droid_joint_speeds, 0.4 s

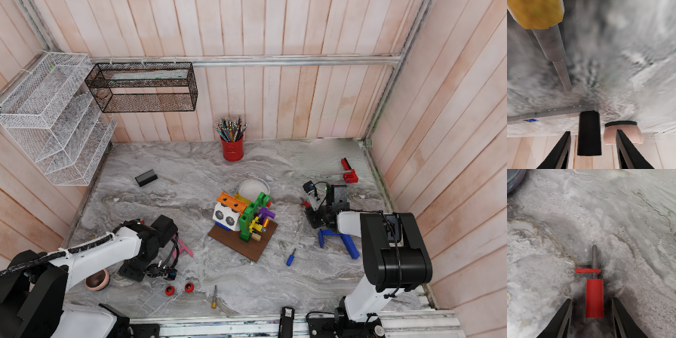R joints 0 94 39 8 -13 -26, 377 -270 16, 61 23 -76, 46 -88 10, 37. L joints -27 79 39 -57 -30 72, 185 309 38, 10 51 -86, -98 22 2, 43. Camera -115 -55 858, 63 -1 -77, -3 -100 -1

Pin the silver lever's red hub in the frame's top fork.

[0.00, 0.00, 0.00, 0.00, 0.00, 0.00, 0.66, 0.00, 0.00, 0.00, 0.00, 0.00, 0.01, 0.61]
